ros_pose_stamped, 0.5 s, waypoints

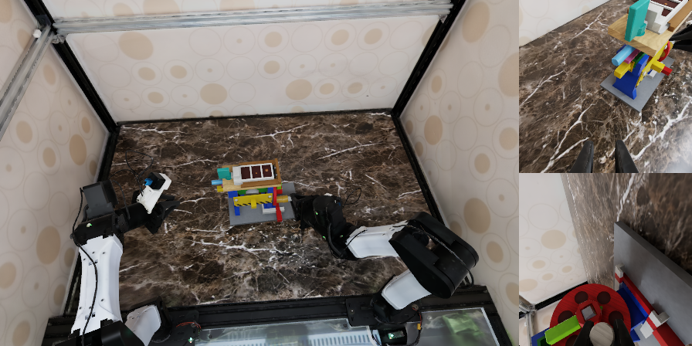R 328 -93 80, 80 41 -43, -48 2 -88, 15. L 278 252 201, 57 -63 -53, -74 -67 0, 19. Camera -113 46 927, 54 -4 -84, -7 -100 0
right_pose: {position: {x: 0.3278, y: -0.0934, z: 0.0796}, orientation: {x: -0.665, y: 0.523, z: -0.221, w: 0.486}}
right_gripper: {position: 0.0153}
left_pose: {position: {x: 0.2785, y: 0.2525, z: 0.2013}, orientation: {x: 0.799, y: -0.353, z: 0.445, w: 0.198}}
left_gripper: {position: 0.0193}

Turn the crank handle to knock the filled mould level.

right_pose: {position: {x: 0.3318, y: -0.0795, z: 0.1121}, orientation: {x: -0.633, y: 0.505, z: -0.229, w: 0.539}}
right_gripper: {position: 0.0131}
left_pose: {position: {x: 0.2785, y: 0.2524, z: 0.2012}, orientation: {x: 0.799, y: -0.353, z: 0.445, w: 0.199}}
left_gripper: {position: 0.0189}
